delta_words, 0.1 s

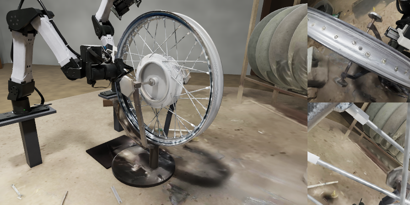R -95 148 860, 71 2 70, 59 -55 -59, 0. L -117 -91 979, 25 56 -79, -82 55 13, 92. Camera 593, 1 33 95, 100 -3 0

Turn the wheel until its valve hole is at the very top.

R right 2 up 10 tipaway 4 tipleft 4 L right 0 tipaway 0
